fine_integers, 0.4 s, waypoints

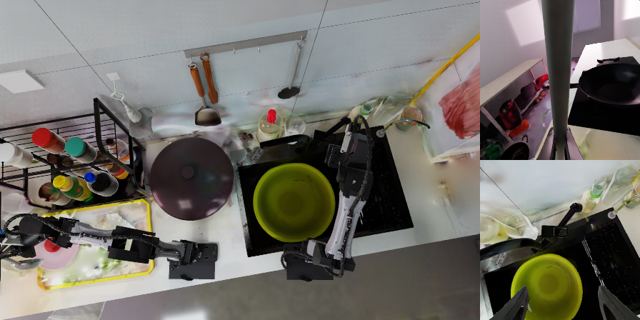R 321 -295 335, 57 -9 -82, -18 -98 -2, 71. L -11 788 309, -51 86 -5, 84 48 -24, 11. Camera -4 11 1423, 26 2 -97, 0 -100 -2
32072,-29542,33457,29485,-2773,9383,7133,-1126,78752,30911,-9883,-13332,-6103,1099

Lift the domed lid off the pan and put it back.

29098,-34481,33983,27986,-5376,10006,7206,-1179,78163,31300,-9808,-13460,-6117,0
